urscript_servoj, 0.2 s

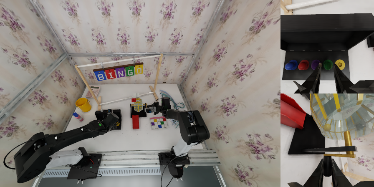R joints 7 100 42 17 -41 -87, 382 -148 81, 49 72 -50, 68 4 73, 18. L joints -44 77 36 -25 -25 -41, 248 164 58, 56 5 -83, 6 -100 -3, 32. Camera -56 -60 791, 64 -2 -77, -2 -100 1
servoj([0.1179, 1.7424, 0.7355, 0.2881, -0.7215, -1.5163]) # right
rq_move(206) # right
servoj([-0.7672, 1.3441, 0.6262, -0.4353, -0.4288, -0.7149]) # left
rq_move(167) # left

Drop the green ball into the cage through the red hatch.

servoj([0.1203, 1.7415, 0.7347, 0.2777, -0.7159, -1.5164]) # right
rq_move(220) # right
servoj([-0.7583, 1.3672, 0.5828, -0.3574, -0.4074, -0.7027]) # left
rq_move(169) # left
